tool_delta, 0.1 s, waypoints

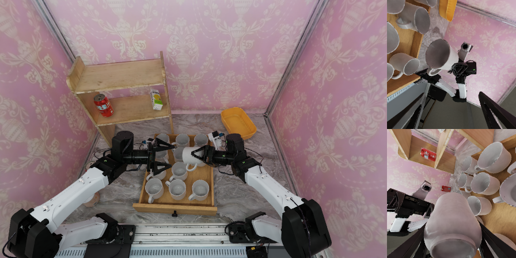R 14 667 393, -89 35 28, 41 89 21, 74. L -99 611 356, 95 26 15, 19 -91 37, 94. Camera 890, 0 77 63, 100 1 0

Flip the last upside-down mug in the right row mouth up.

R513460487525513502488 L498507511494497492501
